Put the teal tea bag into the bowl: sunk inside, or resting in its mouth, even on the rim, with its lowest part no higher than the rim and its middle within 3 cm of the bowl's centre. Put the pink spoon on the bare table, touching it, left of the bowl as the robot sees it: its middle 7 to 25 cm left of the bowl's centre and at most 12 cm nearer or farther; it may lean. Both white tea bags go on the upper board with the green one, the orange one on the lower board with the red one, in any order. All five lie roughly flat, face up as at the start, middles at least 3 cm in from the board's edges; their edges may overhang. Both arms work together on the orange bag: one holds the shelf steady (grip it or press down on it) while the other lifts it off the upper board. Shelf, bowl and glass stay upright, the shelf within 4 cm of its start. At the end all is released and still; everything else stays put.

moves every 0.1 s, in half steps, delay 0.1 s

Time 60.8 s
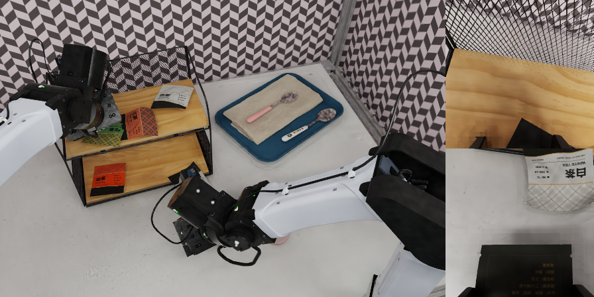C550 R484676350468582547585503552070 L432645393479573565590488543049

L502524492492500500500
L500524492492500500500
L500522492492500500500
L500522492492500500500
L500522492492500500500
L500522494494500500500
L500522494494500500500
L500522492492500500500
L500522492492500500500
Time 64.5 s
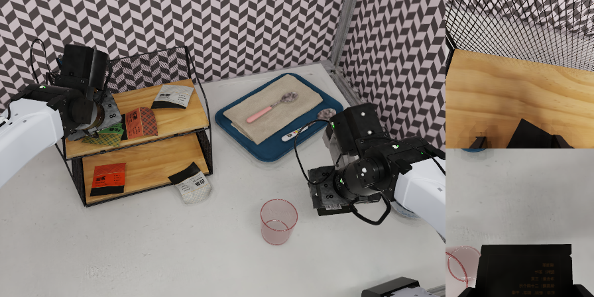C550 R548657357491591541599503515070 L432645393478573565590489543049

R578508497492506500500 L500520494492500500500
R558508493494502500500 L500520494494500498500
R551506495494500500500 L500520494494500498500
R556504499494502500500 L500520494492500500500
R574504504494508500500 L500522492492500500500
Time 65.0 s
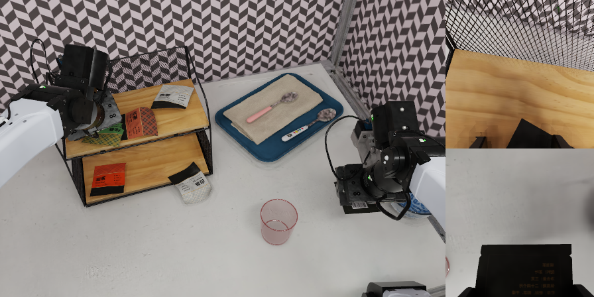C550 R562658358496592538600501507070 L432645393478573565590489543049

R553498504 L500522492492500500500
R552492508500502500500 L500520494492500498500
R557490510500504500500 L500520494492500498500
R575490513500510500500 L500520494492500500500
R557492512500506500500 L500520494494500498500
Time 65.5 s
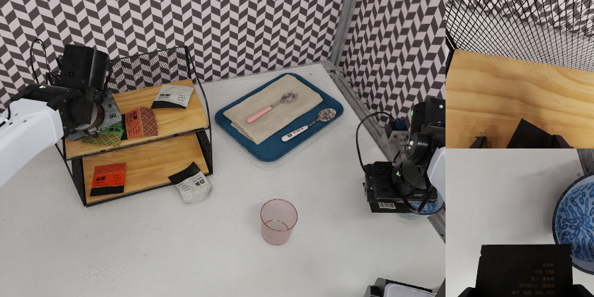C550 R577660359501594534600500496070 L432645393478573565590489543049

R549492511502504501500 L500520494494500498500
R543490510501506502500 L500520494492500500500
R545490510501508502500 L500522492492500500500
R541490509501508502500 L500522492492500500500
R527492507 L500520494492500498500
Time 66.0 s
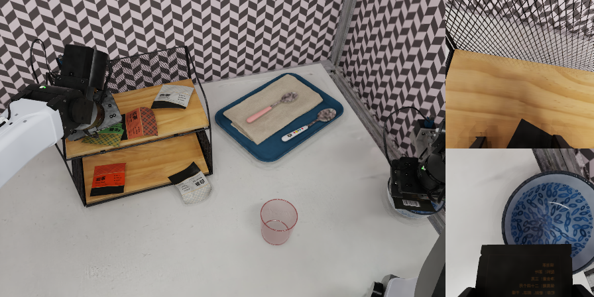C550 R588660360505595530599499487070 L432645393478573565590489543049

R521492506503502503500 L500520494492500500500
R517492507503502503500 L500520494492500498500
R517490507503504503500 L500520494492500498500
R517490507 L502520494492500498500
R517490505503504503500 L500520494492500498500
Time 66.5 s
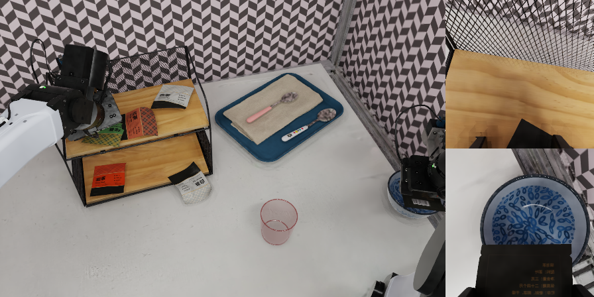C550 R593661361506596529599499483070 L432645393478573565590489543049

R517492505 L500520494492500498500
R511492505503502503500 L502520494492500500500
R505492505 L502520494492500498500
R501490504 L502520494492500498500
R499490504 L500520494492500498500
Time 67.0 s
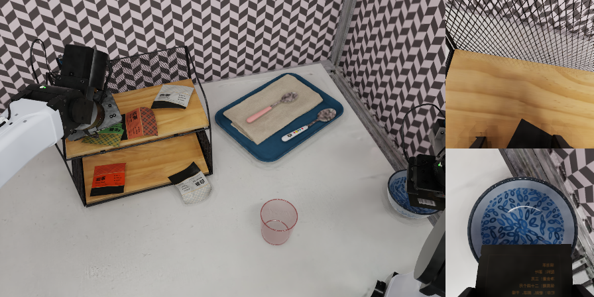C550 R596661361507596528598499481070 L432645393478573565590489543049

R499490504 L500520494492500498500
R499490504 L500520494492500498500
R499492504 L502520494492500498500
R498494501 L502520494492500498500
R496498499 L500520494492500498500
L500520494492500500500
L502520494492500498500
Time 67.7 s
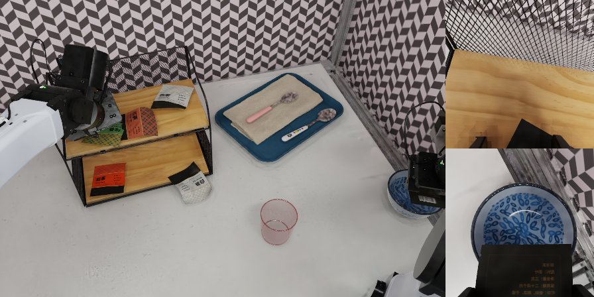C550 R596660362506595530598500481070 L432645393478573565590489543049

L500520494492500498500
L500520494492500498500
L500520494492500498500
R512508518501502498500 L502520494492500498500
R522518539502504494500 L502520494492500498500
R522518539504504495500 L500520494492500498500
R521528543501504496500 L502520494492500498500
R518528540499502496500 L500520494492500498500
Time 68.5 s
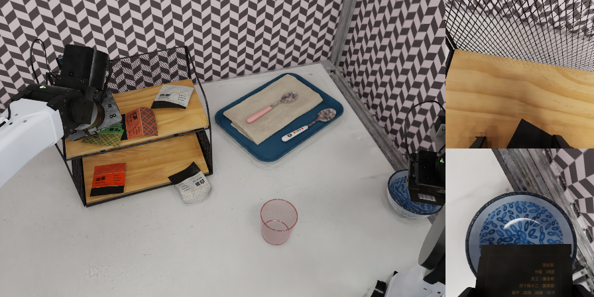C550 R598662364505595530598501481070 L432645393478573565590489543049

R514530539 L500520494492500498500
R512532532497502497500 L500520494492500500500
R509528527 L502520494492500498500
R510524524 L500520494492500498500
R506522516499502496500 L500520494492500498500
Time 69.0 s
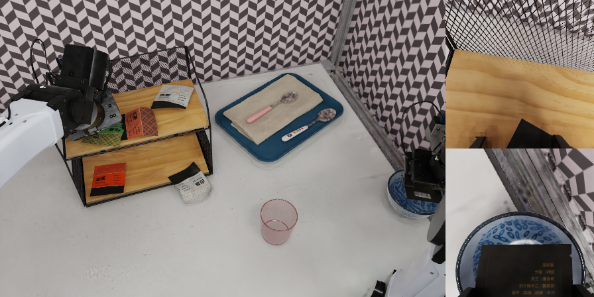C550 R599667369504596528598501481070 L432645393478573565590489543049

R504522509497500497500 L502520494492500498500
R499526502494500498500 L502520494492500498500
R497530497492500500500 L500520494492500498500
R495528495492500500500 L502520494492500498500
R495526495494502500500 L500520494492500498500
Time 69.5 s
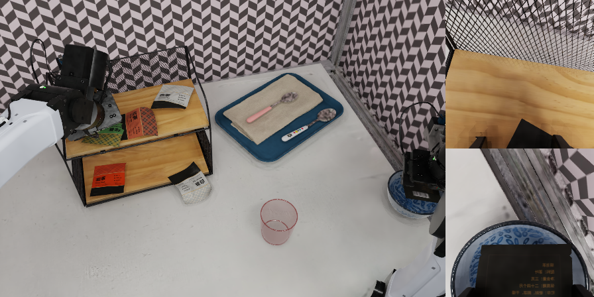C550 R599669370504596528598501481070 L432645393478573565590489543049

R497522495494502498500 L502520494492500498500
R497522495494502498500 L500520494492500500500
R495522495494502500500 L500520494492500498500
R495522495494502500500 L500520494492500498500
R497520495494502500500 L502520494492500498500
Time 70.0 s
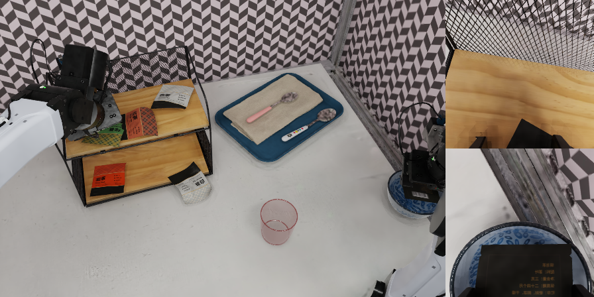C550 R599670370504596527598501481070 L432645393478573565590489543049

R499512496 L502520494492500498500
R501504498 L500520494492500498500
L502520494492500498500
L500520494492500498500
L502520494492500498500
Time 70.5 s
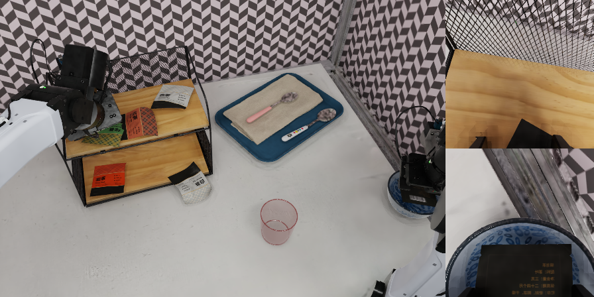C550 R599672370504597525598501480070 L432645393478573565590489543049

L500520494492500498500
L500520494492500498500
R500500500500498500517 L502520494492502498500
R500500500500498500517 L502520494492500498500
R500500500500498500510 L500520494492500498500
L500520494492500498500
L500520494492500498500
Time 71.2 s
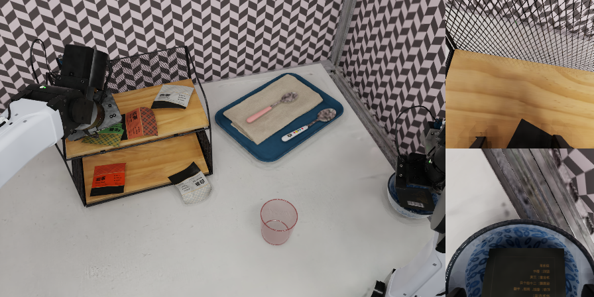C550 R599672370504597525598501480086 L432645393478573565590489543049

L502520494492500498500
R501482498 L502520494492500498500
R500464500 L500520494492500498500
R498434491 L500520494492500498500
R497404489 L500520494492500498500
R474396480506492502500 L502520494492500498500
R451404474505486504500 L502520494492500498500
